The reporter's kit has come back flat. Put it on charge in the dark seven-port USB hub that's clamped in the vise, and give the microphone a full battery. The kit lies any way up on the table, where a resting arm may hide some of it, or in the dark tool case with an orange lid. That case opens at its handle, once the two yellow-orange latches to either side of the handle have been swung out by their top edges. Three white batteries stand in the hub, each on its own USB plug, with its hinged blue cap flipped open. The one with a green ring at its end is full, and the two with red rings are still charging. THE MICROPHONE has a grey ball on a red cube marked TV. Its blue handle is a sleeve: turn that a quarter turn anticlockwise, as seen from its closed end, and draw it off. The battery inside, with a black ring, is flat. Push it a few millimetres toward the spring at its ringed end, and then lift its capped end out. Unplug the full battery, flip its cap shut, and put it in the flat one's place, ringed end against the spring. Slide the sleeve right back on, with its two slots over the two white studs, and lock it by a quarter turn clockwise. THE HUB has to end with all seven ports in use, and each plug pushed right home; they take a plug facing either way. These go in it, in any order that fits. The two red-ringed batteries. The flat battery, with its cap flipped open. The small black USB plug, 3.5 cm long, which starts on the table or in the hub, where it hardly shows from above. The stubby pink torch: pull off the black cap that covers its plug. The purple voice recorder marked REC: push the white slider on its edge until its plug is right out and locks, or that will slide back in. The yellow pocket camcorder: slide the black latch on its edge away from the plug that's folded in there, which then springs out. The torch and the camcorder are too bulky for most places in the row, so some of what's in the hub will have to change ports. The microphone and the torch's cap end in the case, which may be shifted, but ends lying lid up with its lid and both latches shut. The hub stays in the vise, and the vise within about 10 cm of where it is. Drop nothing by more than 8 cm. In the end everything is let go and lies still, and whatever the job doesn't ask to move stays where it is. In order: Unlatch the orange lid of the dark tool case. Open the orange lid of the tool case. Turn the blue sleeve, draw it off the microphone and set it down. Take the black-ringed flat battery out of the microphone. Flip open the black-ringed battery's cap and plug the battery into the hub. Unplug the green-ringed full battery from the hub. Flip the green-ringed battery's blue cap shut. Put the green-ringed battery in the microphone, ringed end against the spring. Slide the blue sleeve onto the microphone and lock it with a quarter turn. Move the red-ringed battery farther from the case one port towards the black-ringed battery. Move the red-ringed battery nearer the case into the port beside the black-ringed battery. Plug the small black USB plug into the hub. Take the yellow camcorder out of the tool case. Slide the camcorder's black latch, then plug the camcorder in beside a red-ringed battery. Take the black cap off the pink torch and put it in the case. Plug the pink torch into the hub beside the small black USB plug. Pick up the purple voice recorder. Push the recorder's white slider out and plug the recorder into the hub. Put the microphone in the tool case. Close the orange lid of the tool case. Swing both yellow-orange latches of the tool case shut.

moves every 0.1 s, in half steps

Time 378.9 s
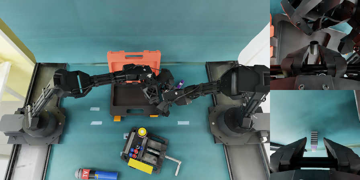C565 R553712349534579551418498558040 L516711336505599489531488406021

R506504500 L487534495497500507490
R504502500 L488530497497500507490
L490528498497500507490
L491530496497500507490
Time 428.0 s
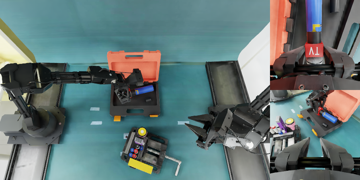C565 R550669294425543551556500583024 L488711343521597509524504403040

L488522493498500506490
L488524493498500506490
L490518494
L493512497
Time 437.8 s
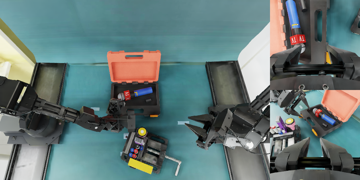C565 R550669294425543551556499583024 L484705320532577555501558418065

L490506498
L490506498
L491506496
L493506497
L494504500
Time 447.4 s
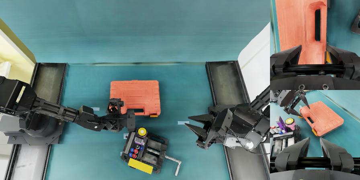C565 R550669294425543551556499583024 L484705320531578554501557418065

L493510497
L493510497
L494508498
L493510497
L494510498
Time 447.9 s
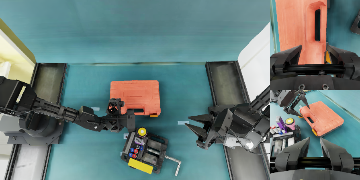C565 R550669294425543551556499583024 L484705319531578554501557418065

L494510498
L494508500
hold
hold
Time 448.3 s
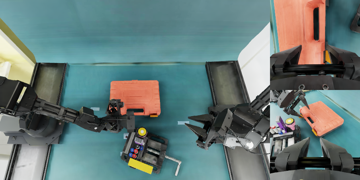C565 R550669294425543551556499583024 L483706319531578555500558418065

hold
hold
hold
R498500499500500500476 L500470489500500500487
R498500499499500502476 L500444478500500500487
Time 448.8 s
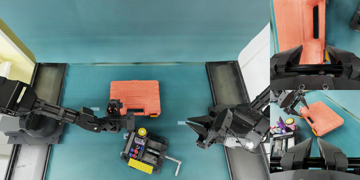C565 R550669294425543550556500583005 L482705319529578555500558418057

R498500499499500502489 L506442479501500498492
R496508500509498489500 L512446481494488487500
R491518501518494473500 L513456488489474480500
R488522502521492465500 L513456488486466477500
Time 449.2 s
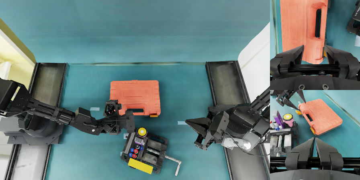C565 R549671294428547552552487584000 L482699316528578556510555417053

R484520502519492464500 L513460490483462478500
R484520502516492466500 L508466490483462478500
R482520501514492465500 L506468491483462478500
R480520501512490464500 L504472491484462481500
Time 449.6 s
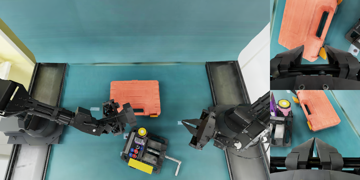C565 R547675295437555554541464584000 L481696315523581554536545418053

R480518503512490464500 L506474491484464481500
R478518502510488465500 L504480491483462482500
R476518501507486466500 L503484493483462482500
R474518500505484465500 L500486494485462483500
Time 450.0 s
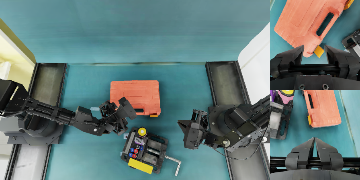C565 R543679296446564554522448583000 L480694313517584551558533426053

R471518501505484465500 L500490496484462485500
R469518502505482467500 L500494496484460485500
R468520504502480468500 L500498496484460485500
R465522505501478470500 L499504497486460488500
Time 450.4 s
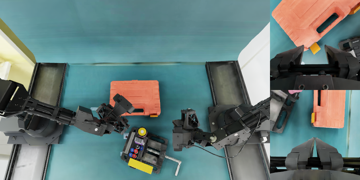C565 R539684297454572552497440580000 L478695311512587547577521440052

R464520505499478471500 L496506499487458490500
R460524508499476471500 L495510496487458490500
R458524509496476473500 L497512497487458490500
R459530511495474474500 L498516495487458490500
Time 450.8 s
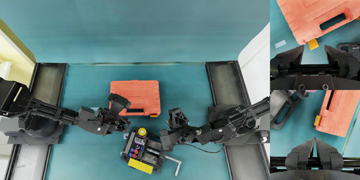C565 R533689300462580547470442576000 L476698310506590542591513461052

R454530512492472477500 L497518497486458492500
R456534512491472479500 L498520495488460493500
R458532513491476485500 L496522494490464494500
R464524509493482491500 L500518496491472496500
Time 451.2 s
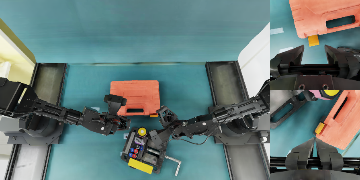C565 R527697303467586539448449569000 L474703308500593537598507482052

R470518505493486495500 L501514496493480497500
R475514503493488497500 L503512499493482495500
R479510504494490500500 L504510500495486496500
R480506503493494501500 L502508501496488499500
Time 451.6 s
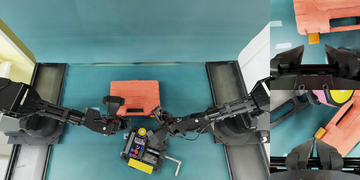C565 R525701305469588535440453564000 L473706307498594533600505492052

R482504501493494501500 L502508501496490499500
R482502501495496502500 L502506501496490499500
R482502501495496502500 L501508503496490499500
R482504501495496502500 L501508503496490499500
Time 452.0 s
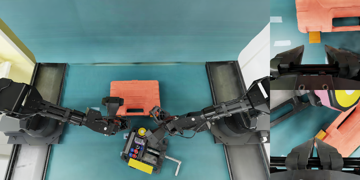C565 R523704305469589533435455562000 L473707306496595531600505497052

R485498500495498502500 L503506503498492499500
R487492499496500505500 L502502505
R488488497496502505500 L502498505
R489488496496502505500 L504496506
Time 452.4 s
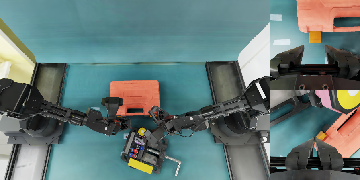C565 R523704306470590532434456561000 L473708306496595531600505499052

R489488496496502505500 L504496506
R492488499496504505500 L504496506
R494490500 L504498506
R494490500 L504498501
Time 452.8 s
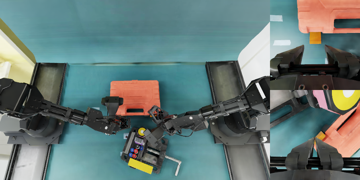C565 R522704306469590531435456562000 L473708307495595531600505500052

R494490500 L504496501
R496492499
R496494499
hold
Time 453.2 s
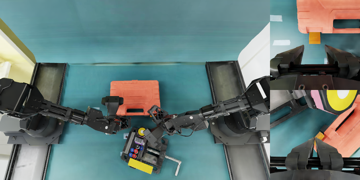C565 R522703306468590531436456563000 L473708307496595531600504501052

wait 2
R500516500 L500514504
R499530502 L501522507
R504540501 L501530509
R511544504 L494528509
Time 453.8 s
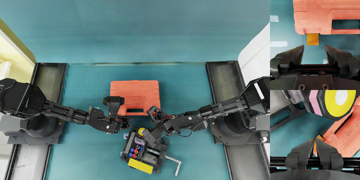C565 R520705305465589530437454563000 L474710307497595530600503500052

R513534505 L493526508
R515526506502502494500 L491524507
R517522505502502494500 L490524509
R518522503500502494500 L491524507500498500500
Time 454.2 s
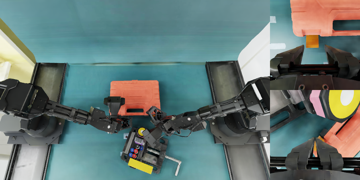C565 R520706305465589531437454563000 L474713308497595530600503500052

R516522502500500494500 L491524507
R516520502500500494500 L491524507
R512514503 L491516505
R508510501 L490512504
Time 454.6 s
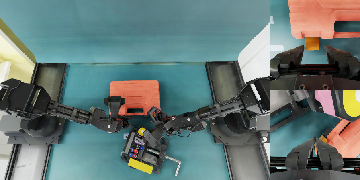C565 R521708306467589531436455562000 L475716309497595530600503500052

R504504501 L490508503
R502504501 L488508502
L488508502
L490508503
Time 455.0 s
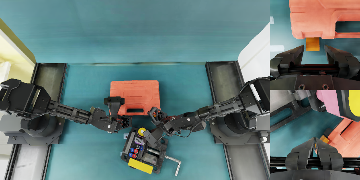C565 R521709306467589531436455562000 L474716309497595530600503500052

L493506501
L496504500
hold
L497500501500500500472
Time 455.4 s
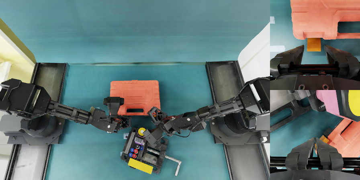C565 R521709306467589531436455562000 L473717309496595530600504501046

L500500500500500500472
L500500500500500500484
L502500501500500500492
L500498500500500500492
L503498499500500500492
R500496504 L502496501487500499490
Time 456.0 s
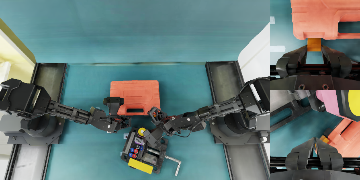C565 R521709306467589531436455563000 L473717310496595530600504501033

R501496507 L501494498474500500490
R501494509 L500492500466500499490
R501494509 L500492500464500498490
R499490513 L502490501464500498490
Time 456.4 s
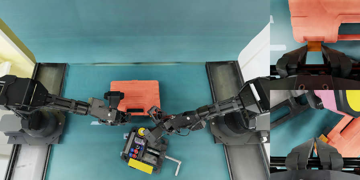C565 R522709307468590531436456562000 L473716309496599511600504500033

R499486519 L502492501463498500490
R498484527 L500492500461498500490
R499482534 L502492501461498500490
R500486528 L502490501462498498490
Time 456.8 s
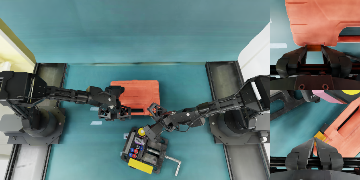C565 R522708311468590531435456562000 L473714310497599488600503499033

R499488519 L502492501463498500490
R499490513 L503494497477500499490
R500490511 L504496495487500499490
R501490509 L504498495
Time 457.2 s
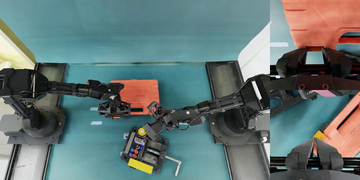C565 R522708312468590530435456562000 L473714310497597476600503499033

R500490506 L504498495
R499484491 L505498493
R499478480 L504498495
R497478475 L504500495
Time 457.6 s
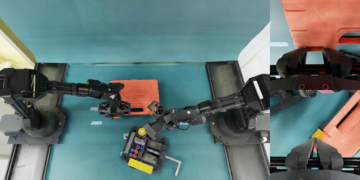C565 R523707312469590531436456563000 L473714310497597475600503500033

R495476474 L503500497
R491470475 L503500497
R489468478 L503498497
R487468480 L503500497
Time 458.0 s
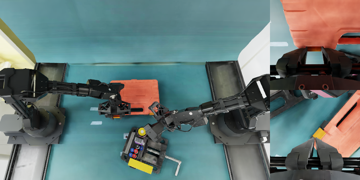C565 R523704310470590532436456564000 L473714310497597475600503500033

R486470481 L501500496
R488470482
R488470482
R486476481
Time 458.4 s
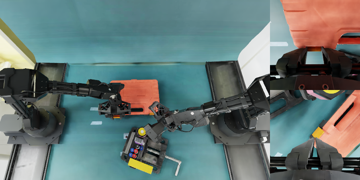C565 R523701309470590532436456564000 L473714310497597475600503500033

R485480483
R487484484
R486484486
R486486486
R486486486
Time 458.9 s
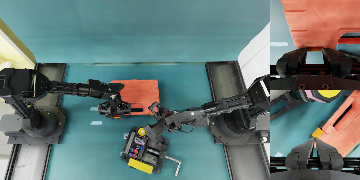C565 R522700309469590531436456563000 L473714310497597475600503499033

R490488487
R495494496
hold
hold
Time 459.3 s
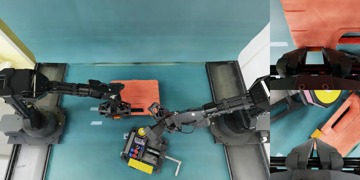C565 R522699307468589531436455563000 L473714310497597475600503499033

hold
L500498500500500500514
L500498500500500500509
L502498501500498500505
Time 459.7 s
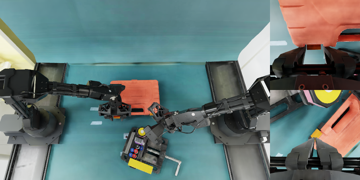C565 R522699307468589531436455563000 L473714308497597475600503497042

L498500510
L499498513
L498500510
R506474500 L497492490519496501500
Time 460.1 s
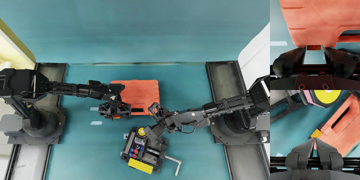C565 R522699307468589531436455562000 L473714309497597476600503499042

R515450500 L498482473536496502500
R532436496 L494488461543500500500
R546434493 L486500466542502502500
R542454491 L483506482532500502500
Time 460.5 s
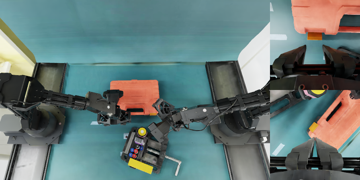C565 R526687307466589531437454563000 L473712304496600499600504504042

R554468489 L476510495529494503500
R567472490500500494500 L468510498531488504500
R562478491500500494500 L469510496528490505500
R566484492502500494500 L478506506532492506500
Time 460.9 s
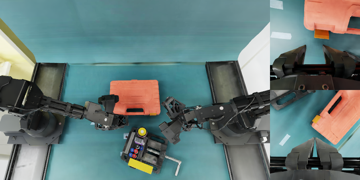C565 R535680306466589531438454563000 L469713304494599516599504513042

R572488492502500494500 L487506523540490508500
R552498495 L490502530546490510500
R529508499 L497492529548492511500
R513516501500500494500 L498486525536496508500
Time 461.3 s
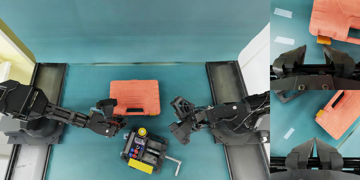C565 R542677305465588531437453562000 L468713309488592538598504522041

R509516499500502494500 L498486525526498506500
R508516501500502494500 L500488528514498503500
R508516501500500494500 L498490525507498503500
R508516501500500494500 L498494525
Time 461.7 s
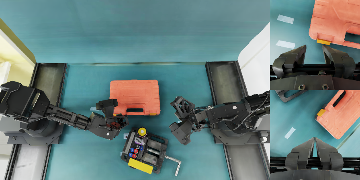C565 R542678305466589531437454563000 L467711311486588545597504523041

R504510500 L500496528
R502506501 L500496522
L498498516
L497498512
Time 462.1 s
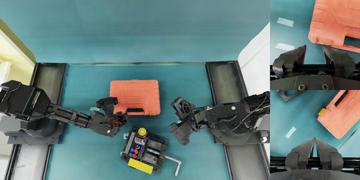C565 R543679305468589531436455563000 L468711313486588545597504524041

L498498510
L500490496
L500484485
L499482480
L500480478
